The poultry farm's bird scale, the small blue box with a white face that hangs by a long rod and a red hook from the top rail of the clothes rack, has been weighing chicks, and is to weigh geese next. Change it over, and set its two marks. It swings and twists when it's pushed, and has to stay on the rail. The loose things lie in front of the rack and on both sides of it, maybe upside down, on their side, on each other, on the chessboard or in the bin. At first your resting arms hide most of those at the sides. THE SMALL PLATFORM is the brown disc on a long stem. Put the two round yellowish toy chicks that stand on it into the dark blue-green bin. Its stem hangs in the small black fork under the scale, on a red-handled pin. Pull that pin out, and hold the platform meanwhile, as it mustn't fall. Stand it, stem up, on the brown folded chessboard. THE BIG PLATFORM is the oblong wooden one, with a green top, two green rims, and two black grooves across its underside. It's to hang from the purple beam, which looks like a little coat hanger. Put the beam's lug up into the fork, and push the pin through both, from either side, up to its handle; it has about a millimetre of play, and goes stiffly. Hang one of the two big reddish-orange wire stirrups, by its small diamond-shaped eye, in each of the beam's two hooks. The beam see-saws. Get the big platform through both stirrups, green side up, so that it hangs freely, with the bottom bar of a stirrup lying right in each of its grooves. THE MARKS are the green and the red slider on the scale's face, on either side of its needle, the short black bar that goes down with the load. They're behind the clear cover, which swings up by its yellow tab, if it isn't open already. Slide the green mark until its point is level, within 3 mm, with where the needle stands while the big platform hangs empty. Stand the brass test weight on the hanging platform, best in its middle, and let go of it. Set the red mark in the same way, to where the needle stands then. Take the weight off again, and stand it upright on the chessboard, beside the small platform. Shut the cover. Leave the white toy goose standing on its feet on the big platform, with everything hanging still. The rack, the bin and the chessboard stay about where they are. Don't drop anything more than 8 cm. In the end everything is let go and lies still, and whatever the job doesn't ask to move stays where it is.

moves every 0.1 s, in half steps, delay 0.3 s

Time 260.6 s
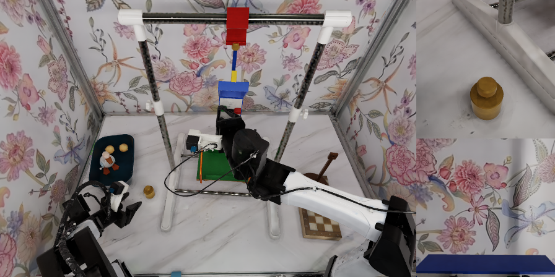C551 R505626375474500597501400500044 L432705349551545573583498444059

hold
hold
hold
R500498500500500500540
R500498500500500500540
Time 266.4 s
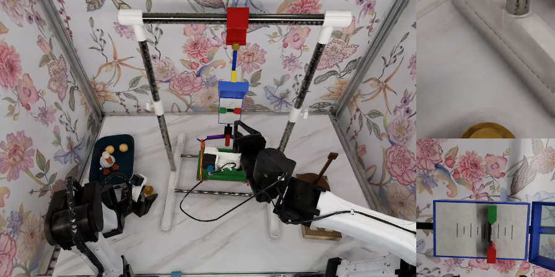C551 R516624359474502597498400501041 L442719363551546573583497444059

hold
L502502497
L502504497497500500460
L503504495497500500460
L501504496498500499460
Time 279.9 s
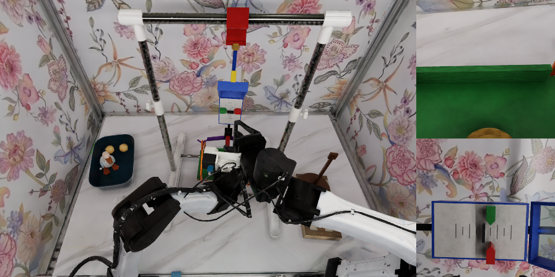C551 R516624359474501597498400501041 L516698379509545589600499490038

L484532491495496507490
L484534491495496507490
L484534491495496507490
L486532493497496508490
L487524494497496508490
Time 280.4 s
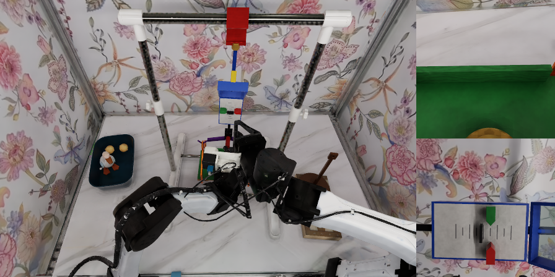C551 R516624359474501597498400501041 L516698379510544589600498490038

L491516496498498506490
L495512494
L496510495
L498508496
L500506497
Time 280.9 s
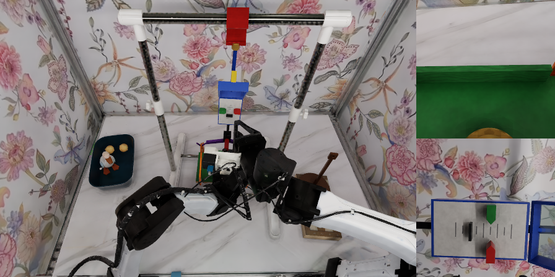C551 R516624359474501597498400501040 L515701379507545589600500492038

L501506498
L500504497
L500504497
L500504497
L500504497
L498504499
L498504499
L501504498
L501504498
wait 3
L500502500498500499523
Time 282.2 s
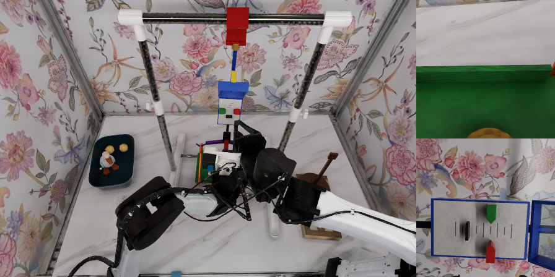C551 R516624359474501597498400501040 L514702378506545589600501493038

L500500500498500499523
L502500501498500499521
hold
hold
hold
L503492482
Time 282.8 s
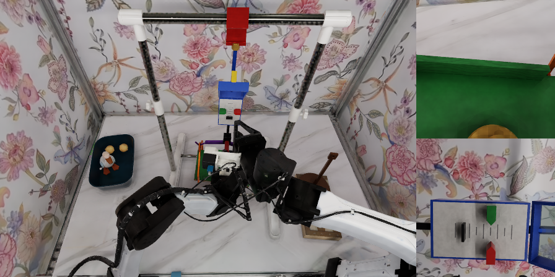C551 R516624359474501597498400501040 L514702378506546589600501493059

L500486466
L495480448
L490474437
L486464444
L482464456506494499500
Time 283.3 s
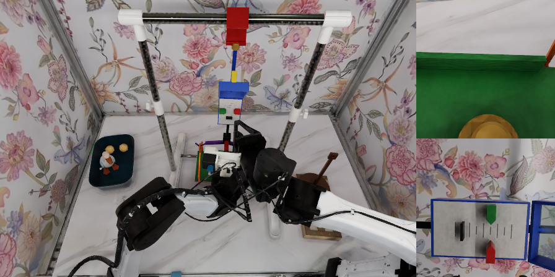C551 R516624359474501597498400501040 L515703376507547588600501492059

L481470472506494499500
L480476476506494499500
L482474480506494499500
L483472479506494499500
L485470480507494497500
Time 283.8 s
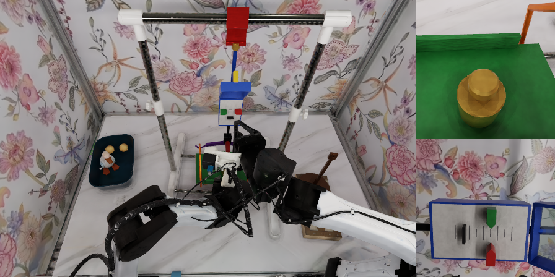C551 R516624359474501597498400501040 L515701366508548587599501490059

L484470481505494496500
L484472481504494498500
L484472484506494499500
L484474489506494499500
L485476494506494499500
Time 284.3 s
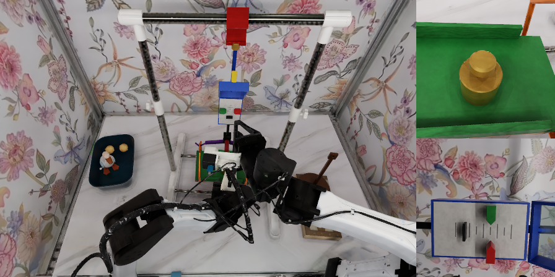C551 R516624359474501597498400501040 L515700363508548588599502490059

L484478499506496499500
L484478499506496499500
L486478500507496497500
L488476499507496497500
L490476500507496497500
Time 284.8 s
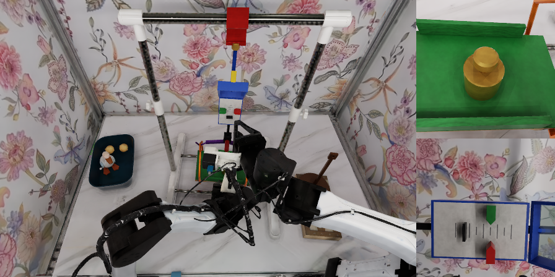C551 R516624359474501597498400501040 L514700361507548587600502491059

L494484501
L497494500
hold
hold
hold
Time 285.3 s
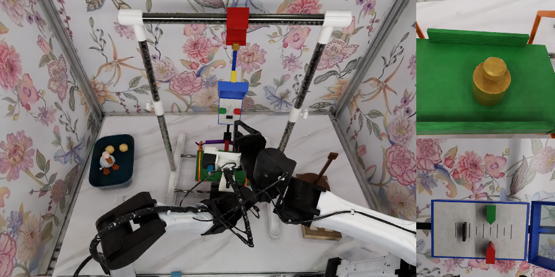C551 R516624359474501597498400501040 L512697361506546589600501493059

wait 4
R511500520
R516500536
R519500540
R510500541
R498500535
R492500533
R491498530
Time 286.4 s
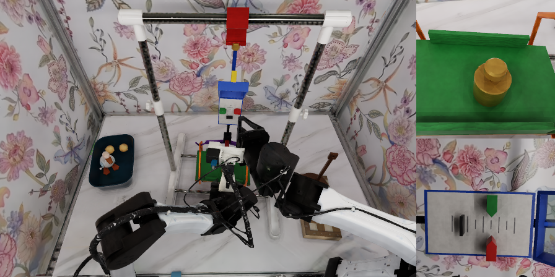C551 R518624363476501597498400501040 L512696361506545589600501493059

R492496526
R493494524
R493494524
R492494526
R492494521
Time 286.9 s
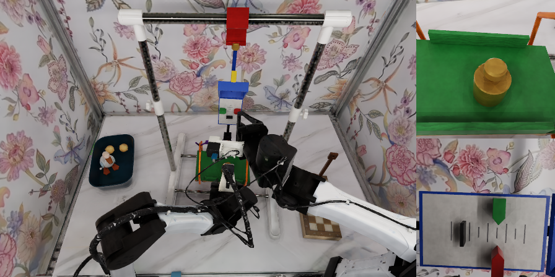C551 R518625368475502597498400502040 L512696361506545589600501493059

R494494515
R496494509
R499494509
R499494509
R499496509
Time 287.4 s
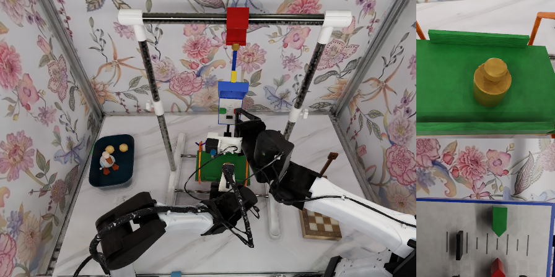C551 R517625371474502597498400502040 L512696361506545589600501493059

R498500506
hold
hold
hold
R500510500
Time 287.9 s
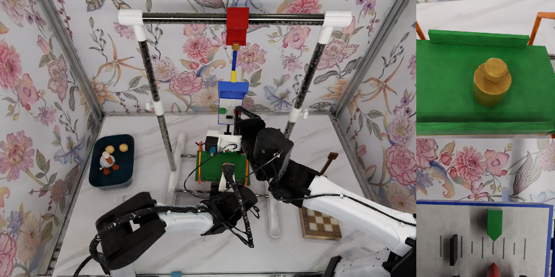C551 R517624372474502597498400501040 L512696361506545589600501493059

R500522500
R500532500
R500546500
R500544500
R500538500
R500534500
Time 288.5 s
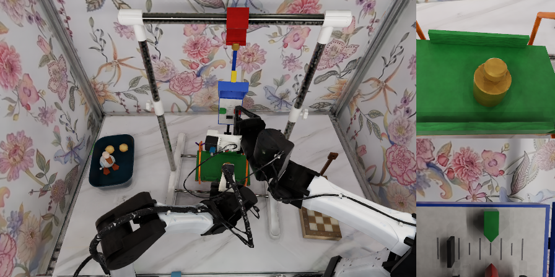C551 R517624372474500597500400500040 L512696361506545589600501493059

R500538500
R500538500
R500538500
R500542500495500494500
R500546500495500494500
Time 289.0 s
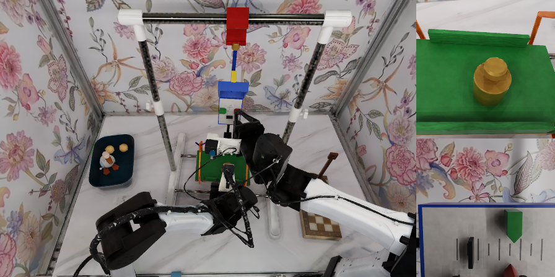C551 R517627373474499597501400499040 L513697361506545589600501493059

R500550500493500493500
R500548500491500492500
R500546500492500490500
R500544500492500490500
R500544500492500490500
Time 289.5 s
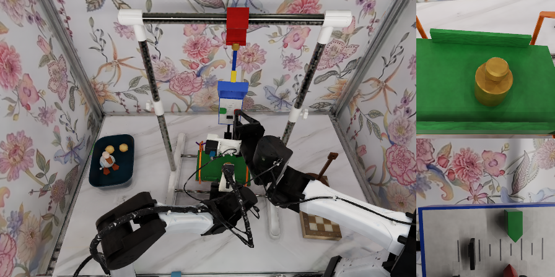C551 R517627372474497596503400498040 L513697361506545589600501493059

R500544500492502490500
R500544500491502489500
R500540500491502492500
R500528500493500493500
R500522500495500494500
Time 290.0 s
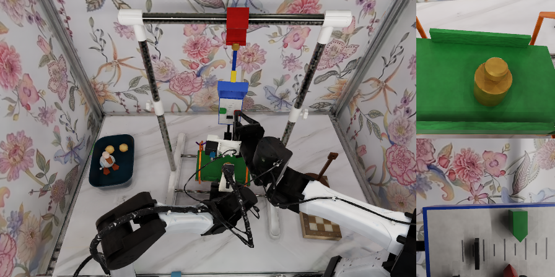C551 R517629372474497596503400498040 L513697361506545589600501493059

R500514500
R500508500
hold
hold
hold
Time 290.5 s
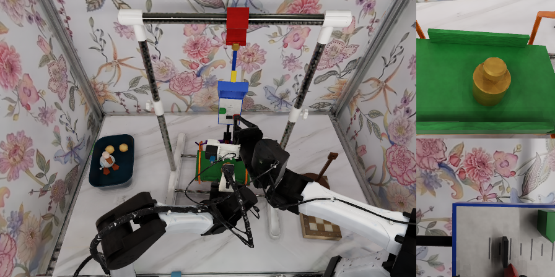C551 R517633372474501596499400501040 L513697361506545589600501493059

hold
R498498499500500503540
R498498499500500503540
R500494500502500504532
R503484500504500505511
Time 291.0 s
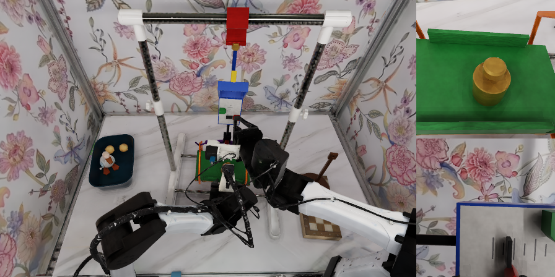C551 R517634372474502596498400502049 L513697361506545589600501493059

R501482498505500506506
R501482498505500506500
R501482498504500505500
R503484500
R507488483
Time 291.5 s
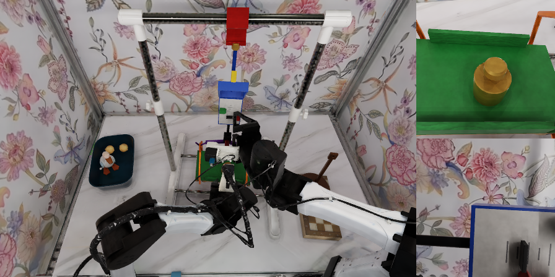C551 R517636373474504596496400503089 L513697361506545589600501493059

R510488465
R518488447
R521488434
R509470438500502503470
R497454449500504500470
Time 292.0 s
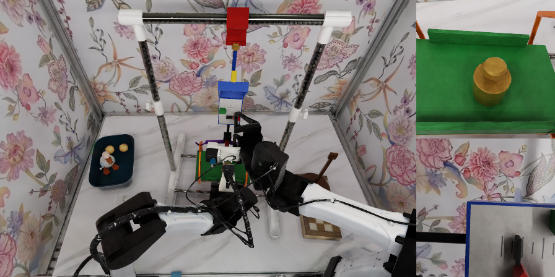C551 R517634370474502596497400502089 L513697361506545589600501493059

R484450464497504498464
R484444474497506498480
R494464488497506498489
R498494496496506495500
R500514503496504492500
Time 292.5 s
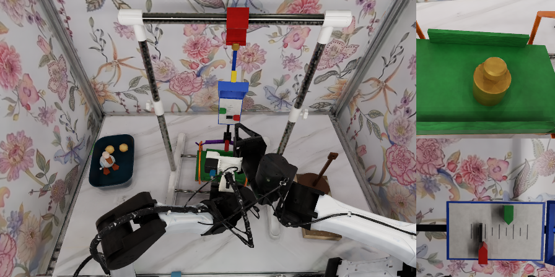C551 R516626359472499596501400500047 L513697361506545589600501493059

R498512503496502492500
R497508500497502493500
R497508500497502493500
R497504500
hold
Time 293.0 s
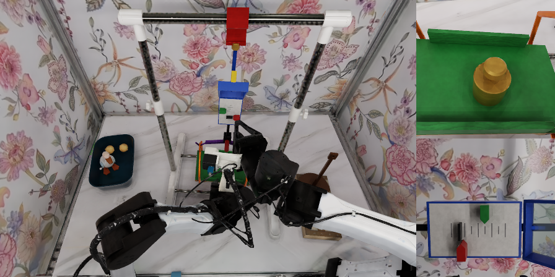C551 R516623358474500596501400500041 L513697361506545589600501493059

R498492499
R500492500
R500494500
hold
hold
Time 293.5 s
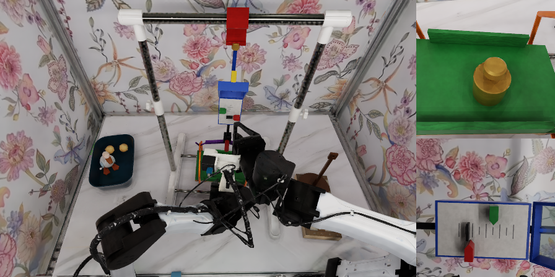C551 R515624358475501597498400501041 L513697361506545589600501493059

R507510515
R512522528
R515532542
R516542547
R507544542
R499532526500494500500
R494520523502494501500
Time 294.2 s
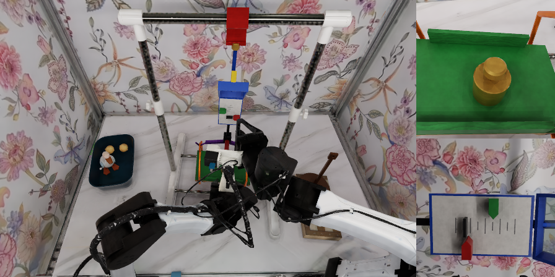C551 R517624361476501597499400501041 L513697361506545589600501493059

R492512521500494503500
R493512524
R494510520
R493502517
R493494517502496504500
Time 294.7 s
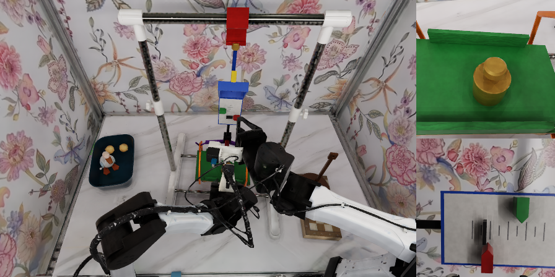C551 R518630368476502597498400501041 L513697361506545589600501493059

R494490520504496505500
R496488519504498505500
R497490515504498505500
R499488509504498505500
R499488504504496505500
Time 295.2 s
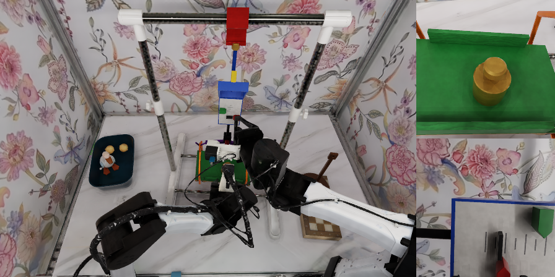C551 R517632371476503597497400503041 L513697361506545589600501493059

R499488504504498505500
R499488504
R501488506
R502490504
R500494503
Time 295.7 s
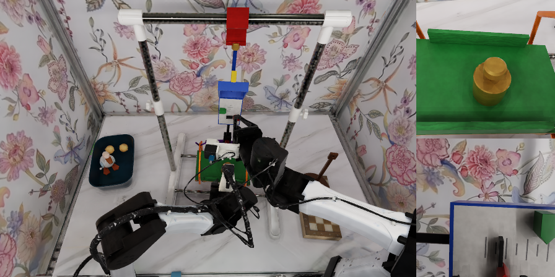C551 R517632372475503597497400503041 L513697361506545589600501493059

hold
hold
hold
hold
R500508500
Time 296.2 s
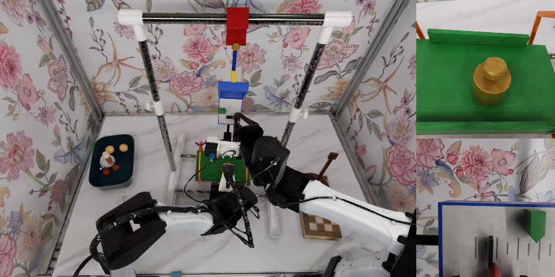C551 R517630372475501597499400501041 L513697361506545589600501493059

R500514500
R500518500
R500524500
R500530500
R500536500496500495500
R500538500496500495500
R500534500496500495500
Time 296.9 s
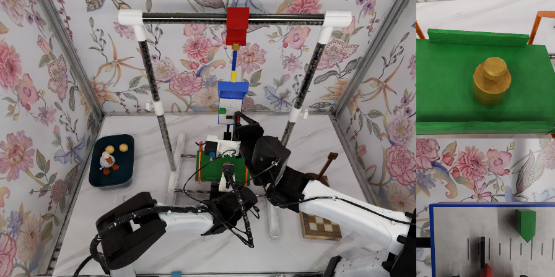C551 R517629372475499597501400499041 L513697361506545589600501493059

R500530500496500495500
R500526500496500495500
R501526498496500495500
R501526498496500495500
R501526498496500495500
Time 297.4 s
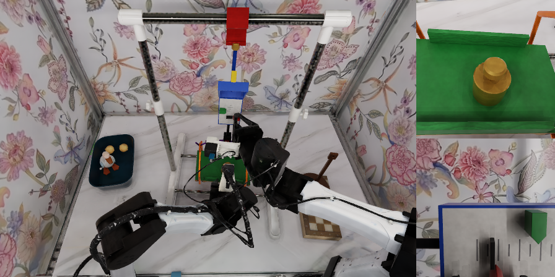C551 R517631373475499597501400499041 L513697361506545589600501493059

R501522498496500495500
R501512498
R500506500
R500504500
R500504500
R500506500
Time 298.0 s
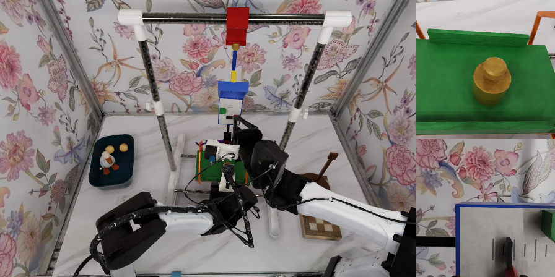C551 R517633373475501597499400501041 L513697361506545589600501493059

R500504500
R500504500
R500504500
R500504500
R500504500
R500504500
R500504500
R500504500
hold
R500504500
R500504500
R500504500
hold
hold
R500504500
R500506500
R500506500
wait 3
R500498500500500500540
R500498500500500500540
R500494500500500503532
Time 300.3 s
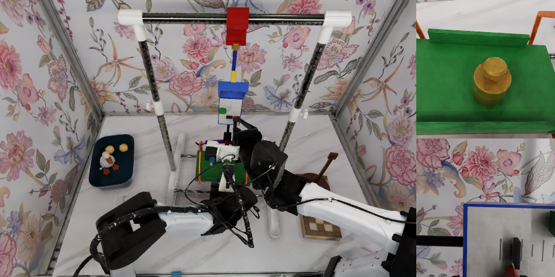C551 R517635372475502597498400501041 L513697361506545589600501493059

R500490500502500504511
R500488500502500504505
R500488500
R500488500
R500488500
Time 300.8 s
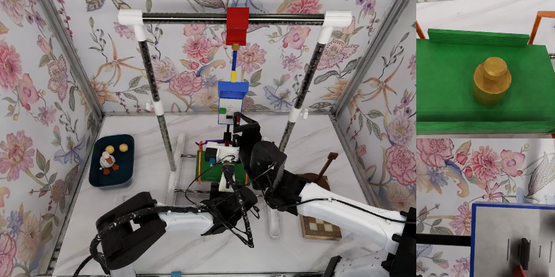C551 R517636372475503597497400502090 L513697361506545589600501493059

R504490483
R510488465
R516488445
R522486430
R511464435502502504469
R498446447502504501469
R489442463500506500464
R488436475500508500480
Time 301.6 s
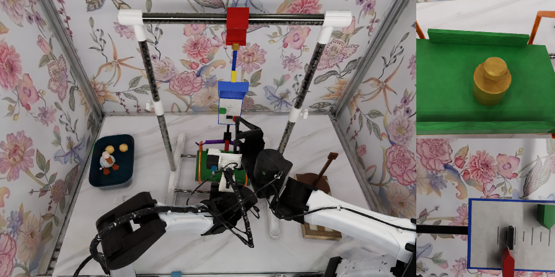C551 R517634365472501596498400501083 L513697361506545589600501493059

R499460487498508499490
R502490497496508495500
R506508499495506494500
R503506500496504495500
hold
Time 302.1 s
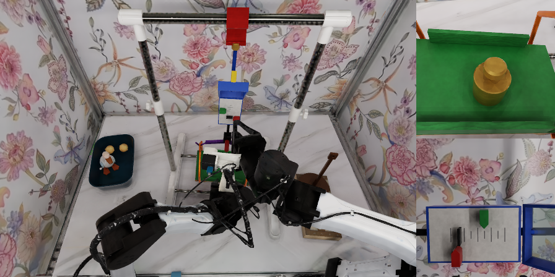C551 R515623358472499596501400499041 L513697361506545589600501493059

R501496498
R501494498
R500496497
hold
hold
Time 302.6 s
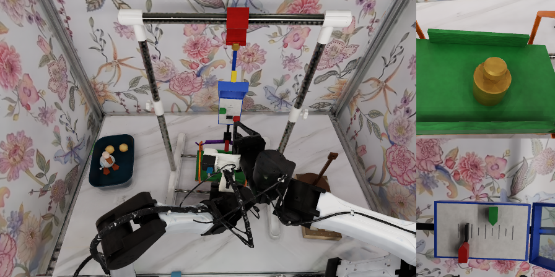C551 R515624358474501597498400501041 L513697361506545589600501493059

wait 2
R507506515
R513514531
R516522543
R515526549
R507530542
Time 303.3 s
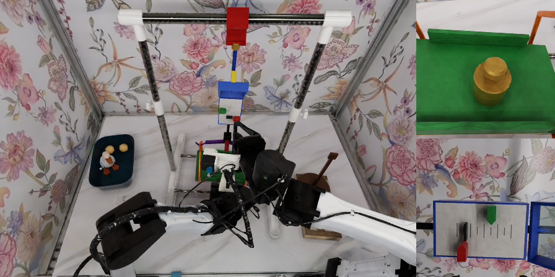C551 R516624359475502597498400501041 L513697361506545589600501493059

R501526527500494500500
R494520523500492500500
R491514520502494501500
R491514523
R493510517
